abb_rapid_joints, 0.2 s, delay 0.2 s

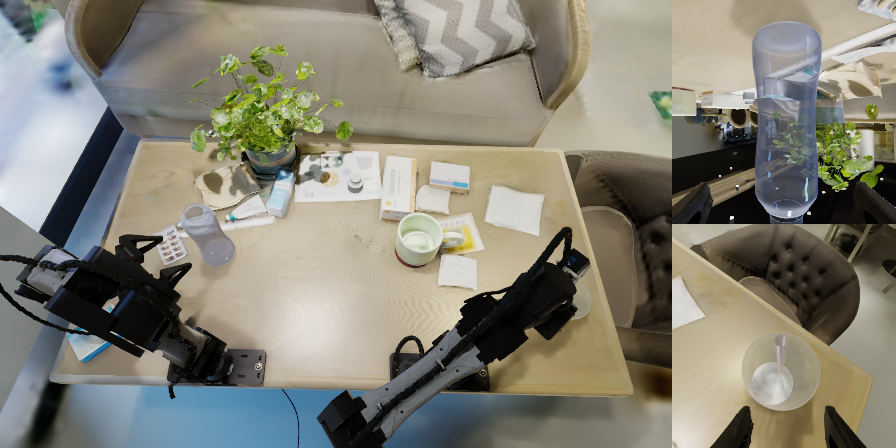R joints -55 24 30 -40 7 -11, 107 -420 174, 37 -74 -55, -80 -56 22, 48. L joints 67 86 51 -83 58 -59, 194 320 142, 68 -56 -48, 64 77 -1, 92. Camera -148 -42 905, 48 3 -88, 3 -100 -2
T_ROB_R: MoveAbsJ [-55.2,24.2,30.1,-39.7,6.8,-10.7], vmax, fine, tool0;
T_ROB_R: g_MoveTo 48.2;
T_ROB_L: MoveAbsJ [66.6,85.6,50.9,-82.7,57.6,-58.9], vmax, fine, tool0;
T_ROB_L: g_MoveTo 91.8;

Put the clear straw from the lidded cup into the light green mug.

T_ROB_R: MoveAbsJ [-55.7,22.3,29.3,-36.9,5.0,-9.2], vmax, fine, tool0;
T_ROB_R: g_MoveTo 48.5;
T_ROB_L: MoveAbsJ [66.7,85.4,50.7,-82.4,58.2,-59.2], vmax, fine, tool0;
T_ROB_L: g_MoveTo 93.0;
